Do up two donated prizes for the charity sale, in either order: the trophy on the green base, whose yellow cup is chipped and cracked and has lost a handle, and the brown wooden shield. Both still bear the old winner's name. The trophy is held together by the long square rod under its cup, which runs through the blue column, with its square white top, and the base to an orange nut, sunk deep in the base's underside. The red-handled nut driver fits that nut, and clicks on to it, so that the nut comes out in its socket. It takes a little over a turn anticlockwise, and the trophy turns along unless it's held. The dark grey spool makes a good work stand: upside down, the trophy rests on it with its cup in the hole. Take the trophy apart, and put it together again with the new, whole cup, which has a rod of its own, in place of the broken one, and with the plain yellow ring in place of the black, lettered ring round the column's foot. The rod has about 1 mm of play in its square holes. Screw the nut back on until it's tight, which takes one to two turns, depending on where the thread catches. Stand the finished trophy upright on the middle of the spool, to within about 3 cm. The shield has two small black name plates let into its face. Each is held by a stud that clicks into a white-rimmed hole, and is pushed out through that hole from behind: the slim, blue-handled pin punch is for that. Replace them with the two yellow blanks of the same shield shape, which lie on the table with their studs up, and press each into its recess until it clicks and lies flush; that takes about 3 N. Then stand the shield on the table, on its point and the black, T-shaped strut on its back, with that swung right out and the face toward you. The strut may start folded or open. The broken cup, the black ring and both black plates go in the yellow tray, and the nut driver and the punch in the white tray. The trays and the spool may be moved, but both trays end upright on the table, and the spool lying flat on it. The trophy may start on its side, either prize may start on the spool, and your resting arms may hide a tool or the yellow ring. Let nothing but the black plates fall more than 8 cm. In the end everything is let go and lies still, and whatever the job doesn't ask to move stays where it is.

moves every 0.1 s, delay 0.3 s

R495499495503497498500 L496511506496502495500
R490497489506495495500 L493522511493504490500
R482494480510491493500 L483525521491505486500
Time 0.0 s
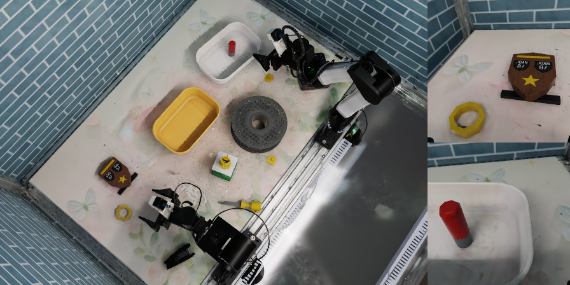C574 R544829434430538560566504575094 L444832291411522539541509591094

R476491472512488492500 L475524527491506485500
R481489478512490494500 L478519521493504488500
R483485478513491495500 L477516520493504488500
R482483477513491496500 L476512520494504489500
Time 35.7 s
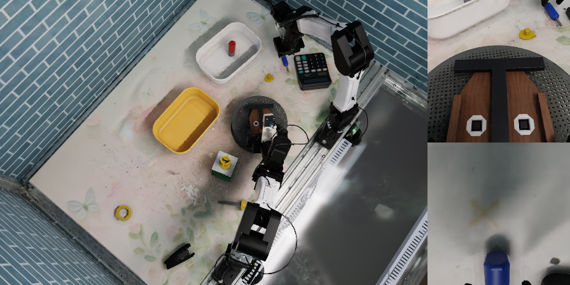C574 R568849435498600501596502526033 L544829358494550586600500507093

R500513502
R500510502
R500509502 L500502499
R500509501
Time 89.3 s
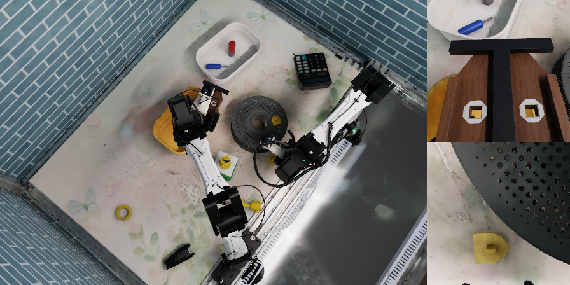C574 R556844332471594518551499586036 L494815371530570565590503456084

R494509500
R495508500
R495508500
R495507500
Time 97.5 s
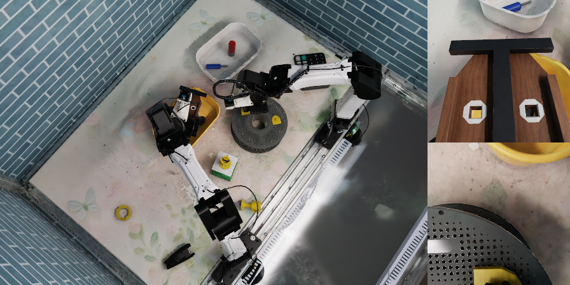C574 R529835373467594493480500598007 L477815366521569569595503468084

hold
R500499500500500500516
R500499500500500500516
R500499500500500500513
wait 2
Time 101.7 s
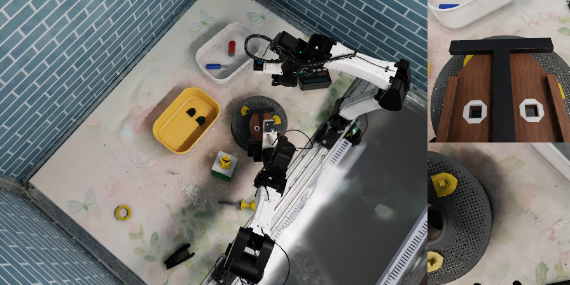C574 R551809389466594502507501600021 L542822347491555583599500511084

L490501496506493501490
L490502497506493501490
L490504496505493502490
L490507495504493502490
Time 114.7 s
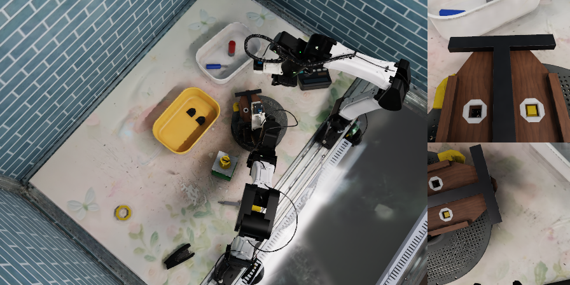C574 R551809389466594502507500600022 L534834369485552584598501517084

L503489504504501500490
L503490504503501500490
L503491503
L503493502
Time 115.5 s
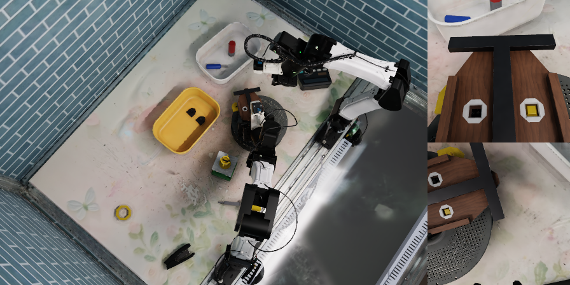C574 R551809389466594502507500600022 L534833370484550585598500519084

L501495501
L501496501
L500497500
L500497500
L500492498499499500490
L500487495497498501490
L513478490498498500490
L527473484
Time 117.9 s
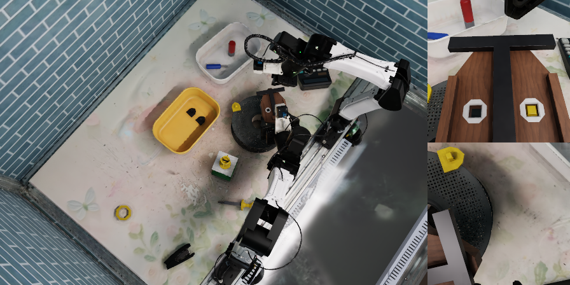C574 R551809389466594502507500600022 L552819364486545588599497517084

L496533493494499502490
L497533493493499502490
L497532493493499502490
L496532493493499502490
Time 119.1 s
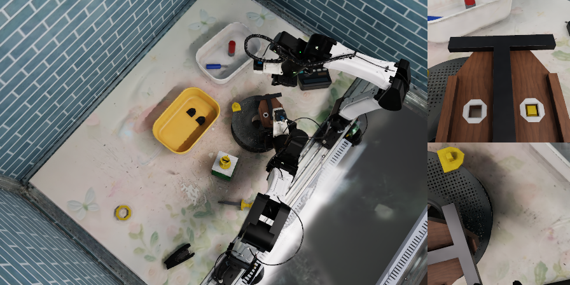C574 R551809389466594502507500600022 L551827362485548586598499518084

R495500498500498496515
R490499496499496492515
R477499494499493489508
R469500490500490487500
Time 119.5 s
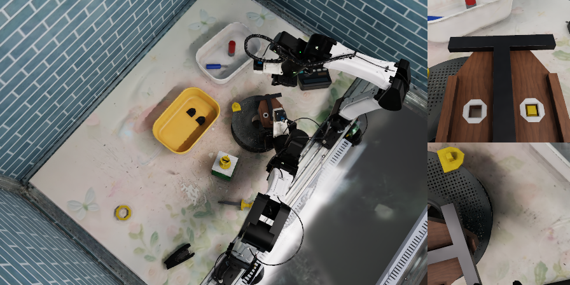C574 R550809389467594502507500600028 L551827362484548586598500518084

R476501490500492488500
R478505488501492488500
R479507487501492487500
R476507486501491488500
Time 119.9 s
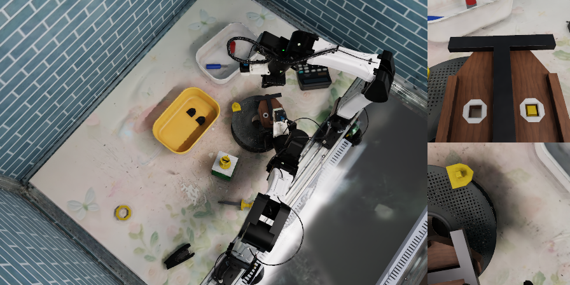C574 R538809387475597498498501600036 L551827362484548586598500518084

R478511485501492487500
R486512486501493487500
R491510487502494488500
R498508491502495490500
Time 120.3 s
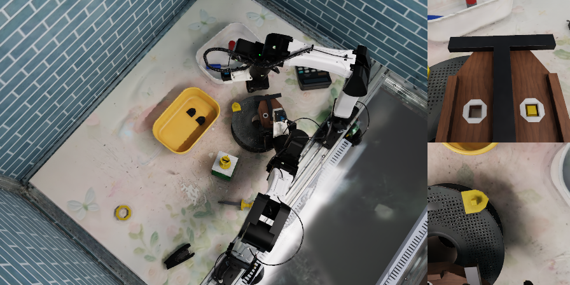C574 R528811384484599497489501599036 L551827362484548586598500518084

R501507492502496491500
R503506493501497492500
R502506493501497492500
R502507493501497492500
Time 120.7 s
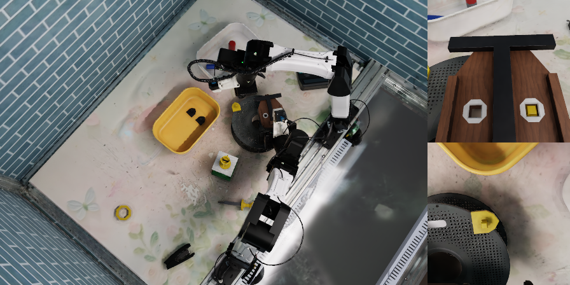C574 R522814380491600498484501599036 L551827362484549586598500518084

R502507493501497493500
R502507493501497493500
R503506493502497493500
R504505494502497493500
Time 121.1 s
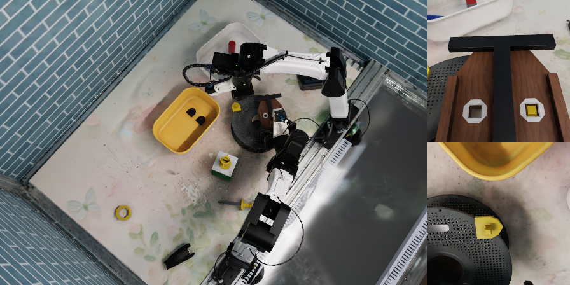C574 R520815379494600498481501598036 L551827362484549586598500518084

R506504496501498494500
R508503498501499495500
R509502499501499495500
R508502499501499495500
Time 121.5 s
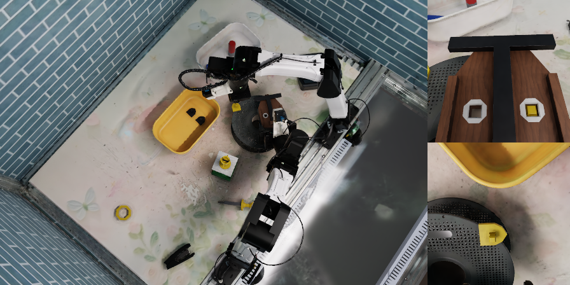C574 R519816377496600498479501598036 L551827362484549586598500518084

R509502499501499495500
R507502498501499496500
R505502498
R503501499
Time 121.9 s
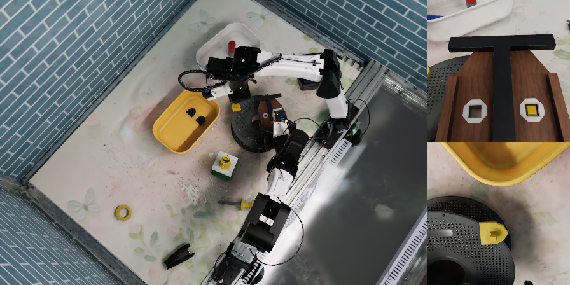C574 R520816377498600499479501598036 L551827362484549586598500518084

R501502500
R500501500
hold
hold
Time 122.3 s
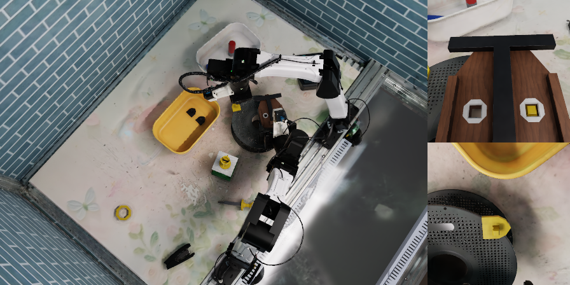C574 R521817377500600499478501598036 L551827362484549586598500518084

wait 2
R497508500
R495516501500500502500
R496526501
R498533500
R496523501
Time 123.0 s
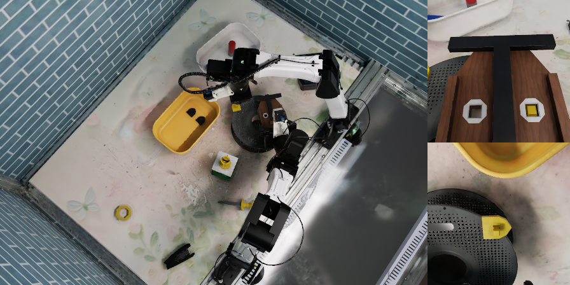C574 R520818377500600499478501598036 L551827362484549586598500518084

R495516501500500503500
R495513501500500503500
R499516501
R500517501
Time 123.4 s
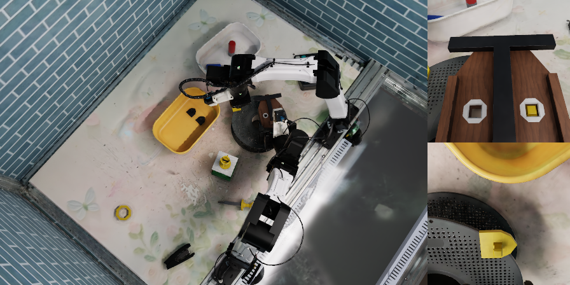C574 R521827377502600499478501598036 L551827362484549586598500518084

R500513501
R499511501
R499510501
R500511501
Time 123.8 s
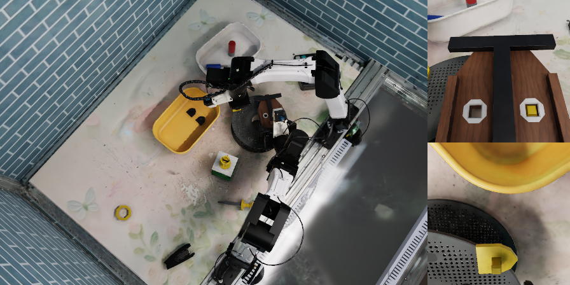C574 R521831377502600499478501598036 L551827362484549586598500518084

R500509500
R501510500
R500511501
R501509501
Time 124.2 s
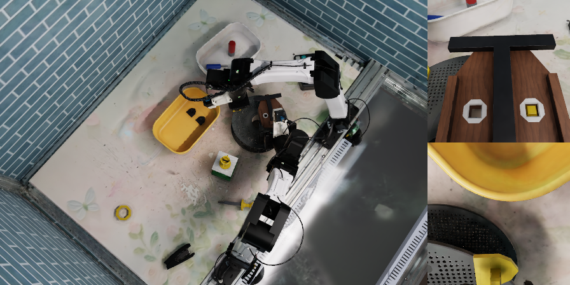C574 R521833377501600499478501598036 L551827362484549586598500518084

R501507501
R501505501
R502505500
R502505500500500500474
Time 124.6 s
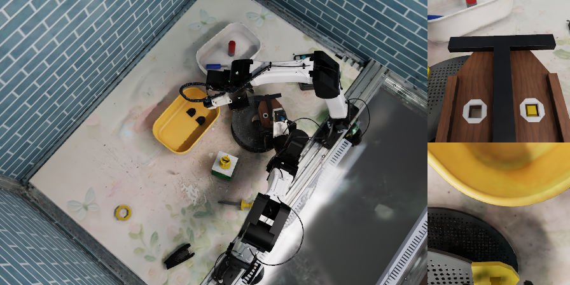C574 R520834377501600499478501598036 L551827362484549586598500518084

R502505500500500500474
R502504500500500500486
hold
hold
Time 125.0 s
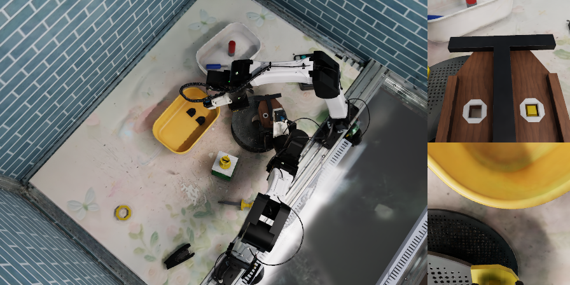C574 R520835377501600499478501598018 L551827362484549586598500518084

hold
R500498501500500500490
R500498501500500500490
R500498500500500500494
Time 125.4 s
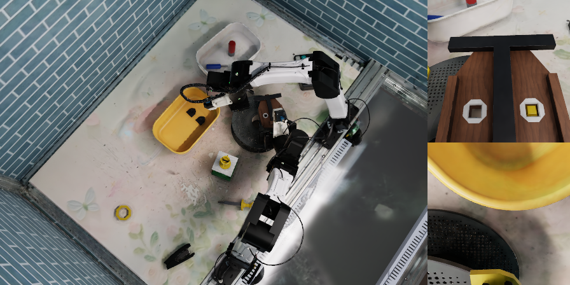C574 R521836377501600499478501598010 L551827362484549586598500518084

R500498500500500500494
R501498500500500500494
R501498501
R500498500
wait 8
R498498501
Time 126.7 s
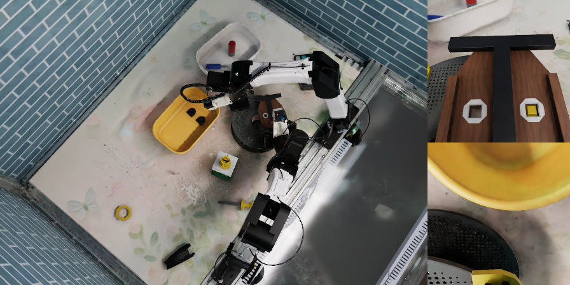C574 R521836377501600499478501598007 L551827362484549586598500518084

R498499501
hold
hold
hold
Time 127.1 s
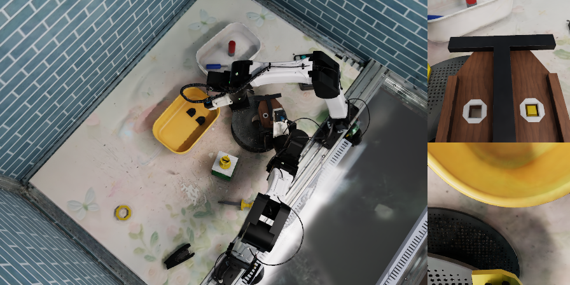C574 R521836377501600499478501598007 L551827362484549586598500518084

R502490500500501499494 L507498498500502500490
R504480499500502498494 L514495496500503500490
R508473499500508499494 L526490492500506500490
R514473500500514500494 L535486489500509500490
R525481499500521499494 L536483489500509500490
R530487499500524499494 L534481490501508500490
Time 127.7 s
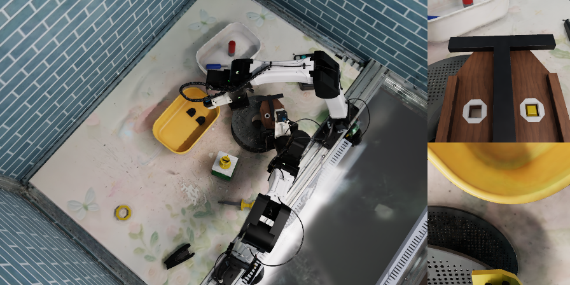C574 R520831377500600499479501598007 L555827361487549586599500515084

R532497498500524498494 L528481494501506499490
R529505498499522497494 L523482496501505499490
R522511499499518498494 L516484499501503499490
R517513500500515499494 L512486500501502499490
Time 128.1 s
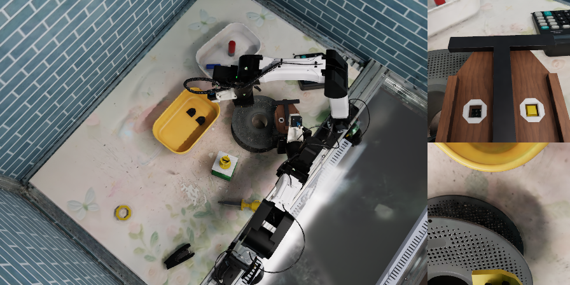C574 R527825376499600499497501600007 L566824356496549587600501504084

R509515501500510501494 L508488502
R503515501500507502494 L505489504
R500512501500504502494 L504489505
R499511501500503502494 L504489506
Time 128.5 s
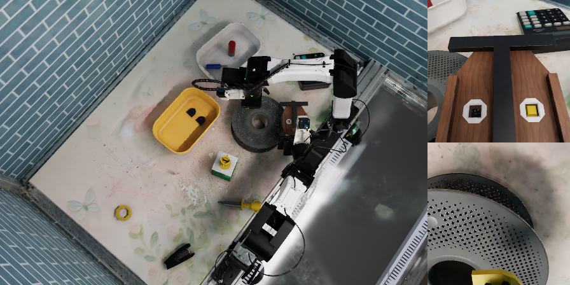C574 R533828375502600499511501599007 L569823354498550587600501501084

R500511501 L504488506
R501513500 L504488506
R501510500 L503490505
R501510500 L502495503
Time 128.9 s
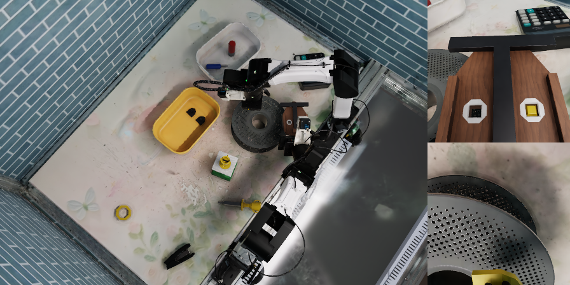C574 R533831376501600499513501599007 L569822354498550586600501501084

R501511500
R502511500
R502508500
R501506500
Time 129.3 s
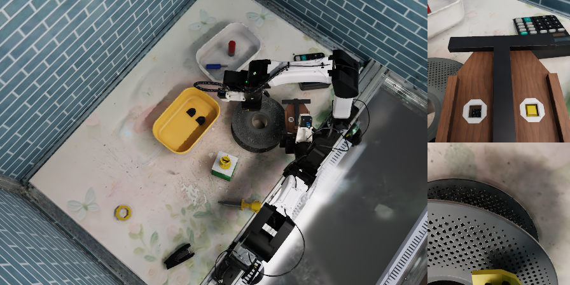C574 R533833376500600499513501599007 L570820355499549587600500501084

R502506500
R503506500
R503506500
R503504500
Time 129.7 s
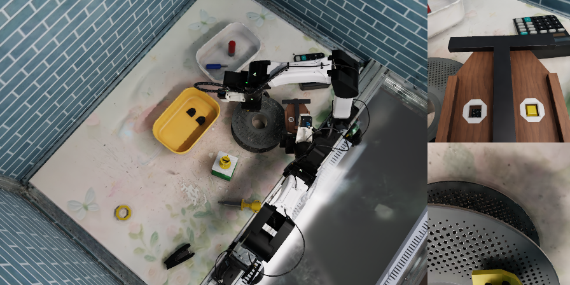C574 R532834376499600499513501599007 L570820355499549587600500501084

R501502500
hold
hold
hold
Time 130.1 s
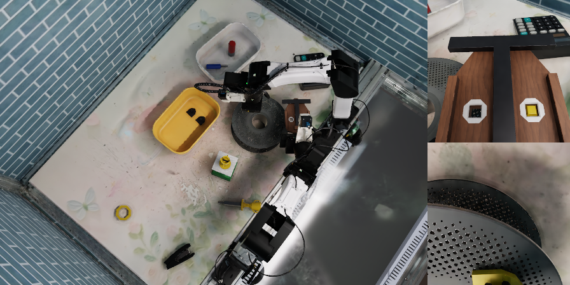C574 R533835376500600499514501599007 L570820355499549587600500501084

R501500500500500499516
R501500500500500499516
R501500500500500499513
R501500500
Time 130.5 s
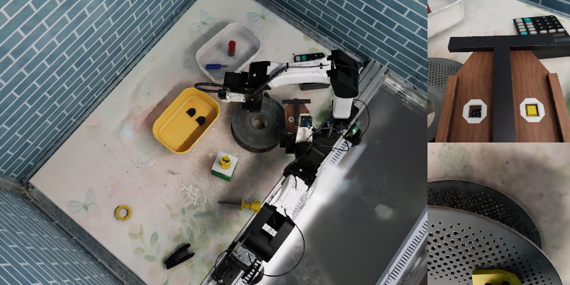C574 R533835376500600499515501599008 L570820355499549587600500501084

hold
hold
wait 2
R504490499500500498500
R508480499499500497500
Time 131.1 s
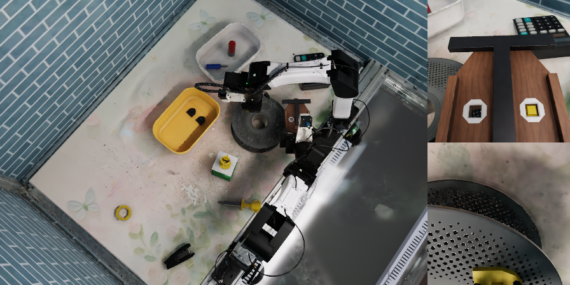C574 R533835376500600499515501599021 L570820355499549587600500501084

R502466501 L495501502499504501490
R496457503500501501500 L489501505497508501490
R496465503 L491501504497509501490
R493472508500502501500 L483501504497510501490
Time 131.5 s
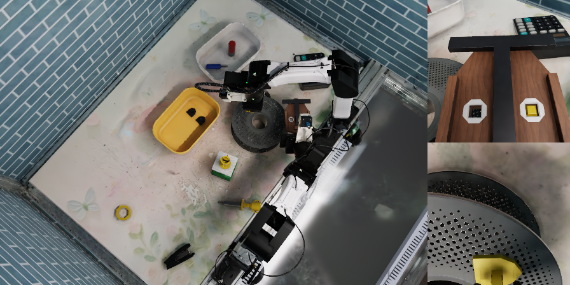C574 R534832376503600499515501599021 L571820355499549587600500501084

R488476513500504501500 L480500501497511501490
R478472519501505503500 L474501500496513501490
R483485514501503502500 L481503497497511501490
R486491515500503500500 L481506496497511501490
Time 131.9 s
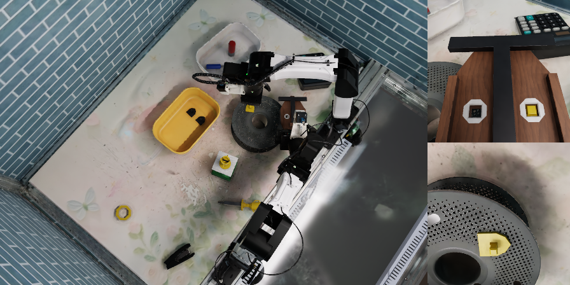C574 R531821378499600499517501599021 L566820358503551586600500497084

R488493516500504499500 L482508494498511501490
R484491518500504500500 L482508494498511500490
R485493517500504501500 L481507496500508500490
R489496514500503500500 L488506496502507499490
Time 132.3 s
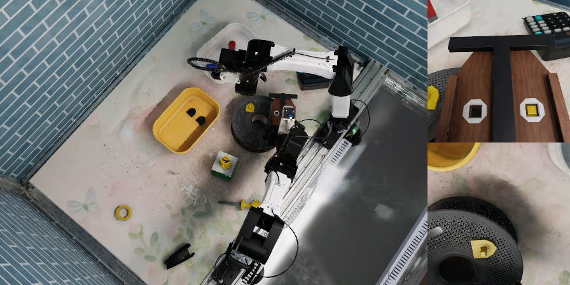C574 R525813383494600500522501598021 L557819360507553585600500492084

R490498512 L494506495502507499490
R492500509500502499500 L498504496502506499490
R493502507 L499503497503505499490
R494502506500501499500 L501504497503505499490
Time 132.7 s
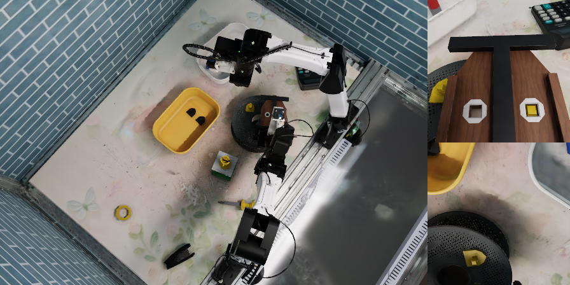C574 R520809389491600501527501596021 L550823359509555583599501489084

R493503505 L501506496502504499490
R494504504 L500508496501504499490
R495505502 L500509497501503499490
R495505502 L500510497501503499490
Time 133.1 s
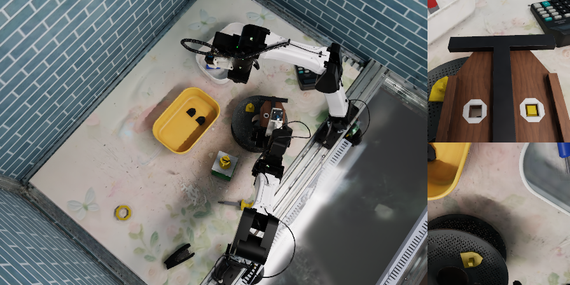C574 R520808391491600501528501596022 L550824359510555583599501487084

R495505502 L501512497501503499490
R494505502 L501513497500503499490
R495504501 L501513497500503500490
R497503501 L501514497499503500490
